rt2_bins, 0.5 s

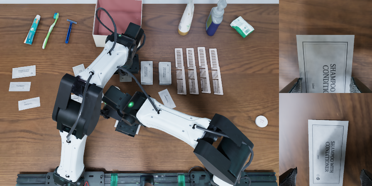R 207 70 51, 4 15 -99, 95 -31 -1, 61. L 416 83 47, 15 4 -99, 6 -100 -3, 46. Camera 30 35 891, 32 -1 -95, 0 -100 1

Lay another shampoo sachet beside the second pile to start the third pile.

0 128 128 127 128 128 128 85 127 129 127 127 128 129 143
